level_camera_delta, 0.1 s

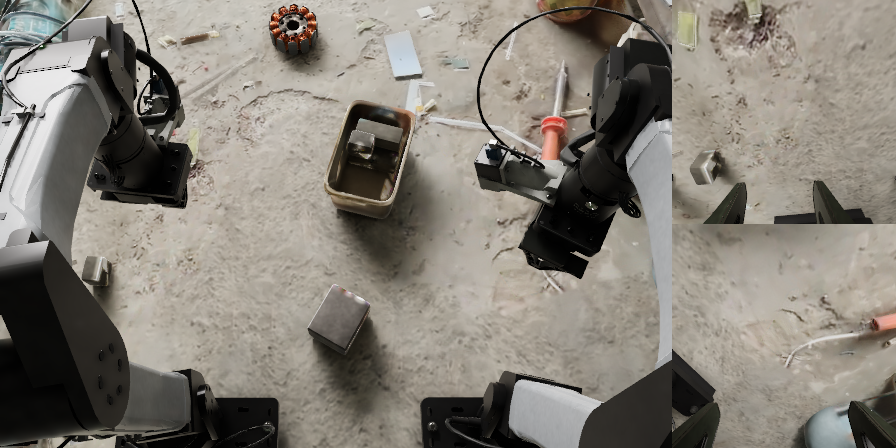R 245 575 216, 0 100 -1, 50 1 87, 89. L -224 600 271, 1 100 0, 99 -1 -12, 46. Camera 724, -1 93 36, 100 1 0

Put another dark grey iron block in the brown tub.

R500500500500500500501 L464500477499499501501
